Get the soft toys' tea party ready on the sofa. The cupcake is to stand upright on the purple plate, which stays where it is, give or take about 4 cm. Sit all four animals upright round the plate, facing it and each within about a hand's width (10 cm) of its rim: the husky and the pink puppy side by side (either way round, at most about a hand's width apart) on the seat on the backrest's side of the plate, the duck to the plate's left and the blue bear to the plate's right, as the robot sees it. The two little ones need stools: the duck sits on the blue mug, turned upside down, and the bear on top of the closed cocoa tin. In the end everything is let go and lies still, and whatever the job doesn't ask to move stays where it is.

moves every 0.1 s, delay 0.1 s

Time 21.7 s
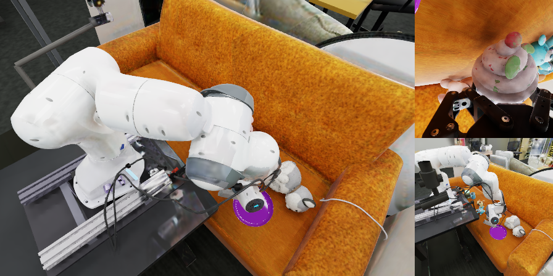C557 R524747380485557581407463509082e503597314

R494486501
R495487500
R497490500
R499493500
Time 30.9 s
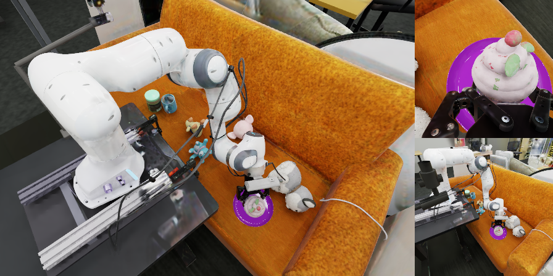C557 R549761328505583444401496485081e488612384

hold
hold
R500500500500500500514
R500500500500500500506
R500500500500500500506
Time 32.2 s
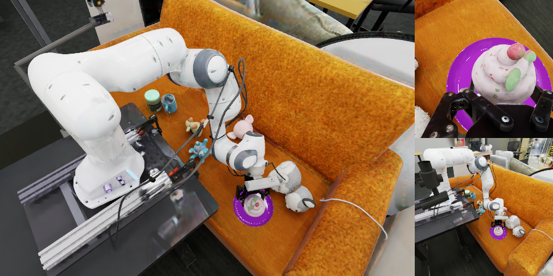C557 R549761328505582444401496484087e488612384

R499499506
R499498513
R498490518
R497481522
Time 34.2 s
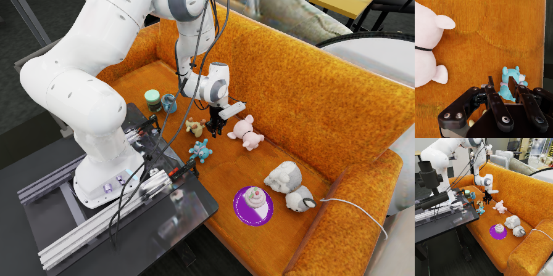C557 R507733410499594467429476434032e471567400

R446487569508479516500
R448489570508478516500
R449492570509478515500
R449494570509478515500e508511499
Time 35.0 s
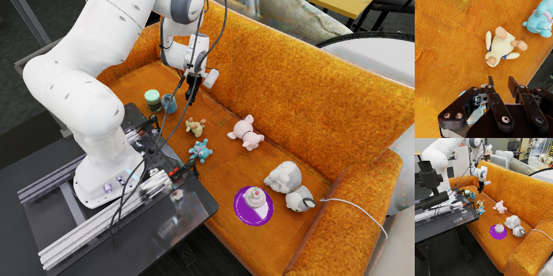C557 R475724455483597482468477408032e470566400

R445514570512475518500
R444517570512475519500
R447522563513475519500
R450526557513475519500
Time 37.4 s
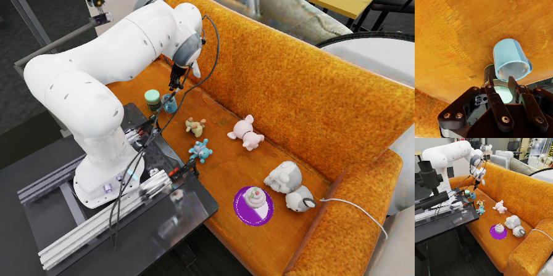C557 R447733489457590492517499402032e469596405

R501499498
R502499498
R502499498
R501499498
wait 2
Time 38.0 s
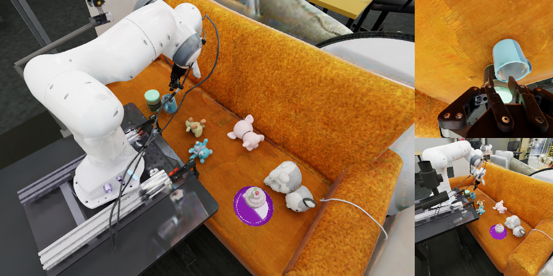C557 R447733489457590492517499402032e469595405

hold
hold
hold
hold
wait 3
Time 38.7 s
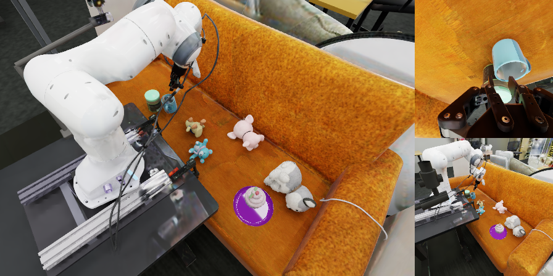C557 R447732488457590491518499402032e469595405

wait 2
R496510500502499500500
R492520499
R488531499503499500500
R484540501504499500500
R483543503504500500500
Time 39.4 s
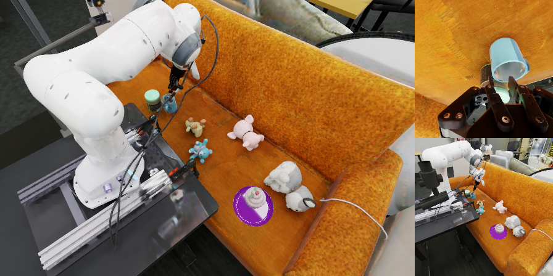C557 R445735486457590490519498402032e468596405

R485543506504500500500
R490537509504501500500
R494531511504501499500
R497526508503501499500e485524503
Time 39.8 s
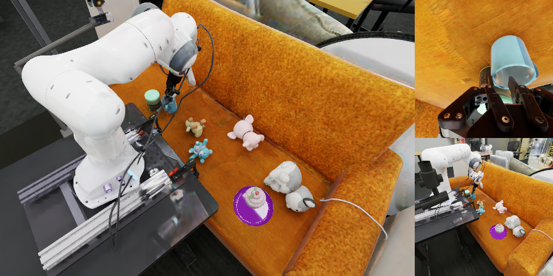C557 R440744485457590490520499402032e465602406

R498523506e486520503
R500517508503501500491
R500512510503501500491
R501510510503501500493
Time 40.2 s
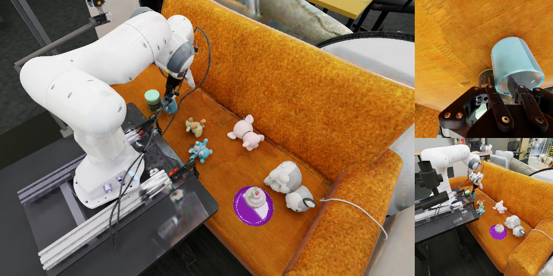C557 R439747484457590490521499402026e463605407

R501510509503501500500
R501511508503501500500
R500510506
R499508505
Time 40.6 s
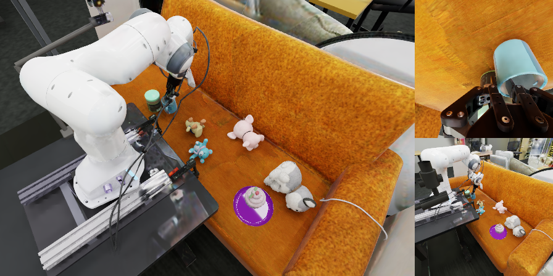C557 R439748486457590491520500402023e462606407

R498504504
R498500503
R499498503
R499497501500500501477
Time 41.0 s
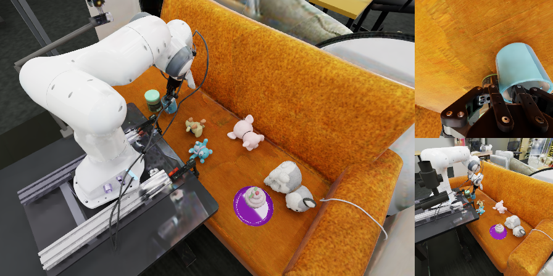C557 R439751487458590493520502402023e461609407

R499497500500500501477
R499498499500500500480
R500498498500500500489
R500498498500500500489
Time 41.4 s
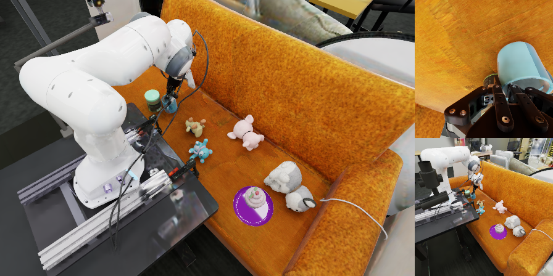C557 R439750487458590493520502402011e461609407

R500498498500500500489
R500498498
R500498498
R500498498
R500498498
R500493498
R499487498
R499474498
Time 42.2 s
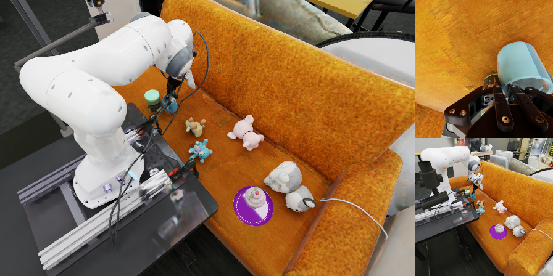C557 R439750487457590494519503402011e462608407

R500461499
R502465498
R503473497
R502484495
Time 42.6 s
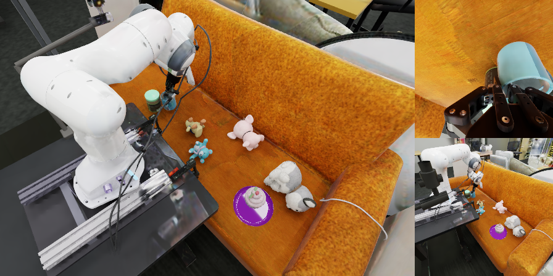C557 R439743488457590495520504402011e464602407

R501492495497501499490
R500495496497501499490
R501496498498502499490
R502495499
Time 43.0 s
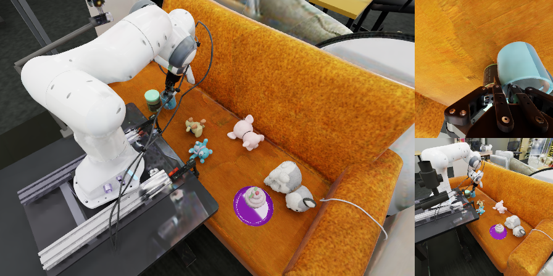C557 R438741487457590494521504402011e465599407

R502496500
R502497500
R502499499
R502501498
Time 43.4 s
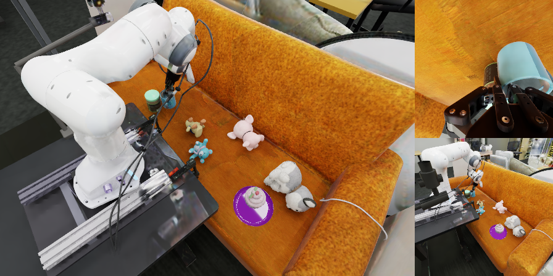C557 R438740487457590494519503402011e465598407

R502502498
R501502499
hold
hold
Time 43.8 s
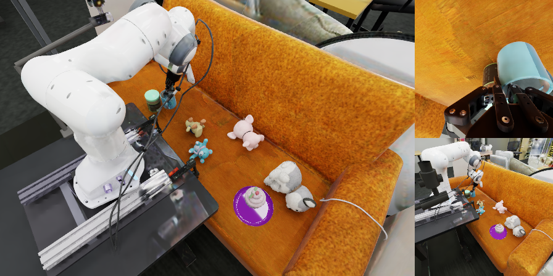C557 R439740486457590494519502402011e465598407

hold
R500495500497504501490
R501490499494509502490
R505486495487518504490
R508482489482525506490
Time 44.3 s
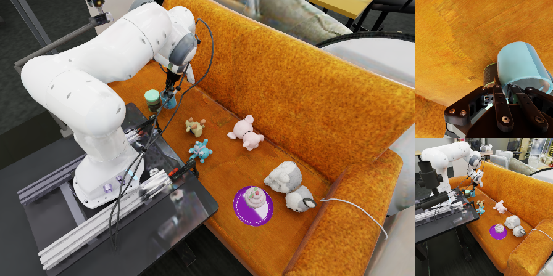C557 R439739486457590493511498401011e466597407

R512482484479531508490
R515484482478533509490
R516486478477534509490
R516488476476534510490
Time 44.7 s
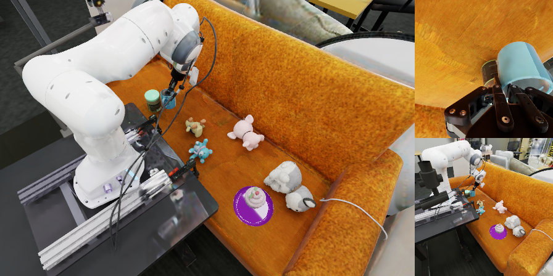C557 R444736483450586491484480403011e468595405

R516489474476534510490
R516489474476534510490
R516489474476534511490
R516489473477534511490
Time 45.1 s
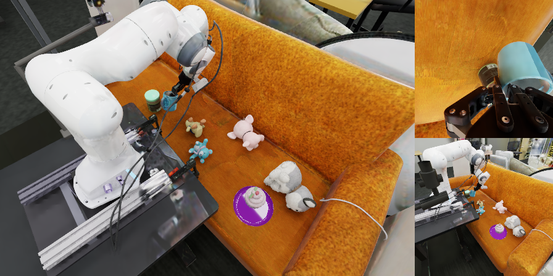C557 R451735475440580490455457422011e474595402

R516490473477534512490
R516490473477534512490
R517490473477533513490
R517490474477533513490
